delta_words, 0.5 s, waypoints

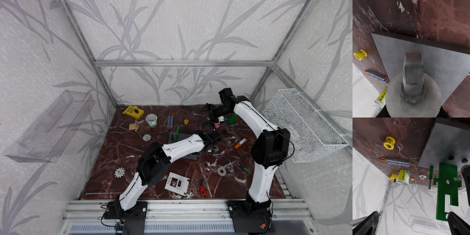R 163 601 495, -71 69 15, -4 17 -98, 94. L 96 713 364, -20 86 46, -16 44 -89, 40. Camera 800, 0 77 64, 100 0 0

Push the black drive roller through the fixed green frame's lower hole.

R right 1 down 3 near 1 tipnear 1 L right 1 up 2 away 8 tipaway 2 tipright 1 close 13
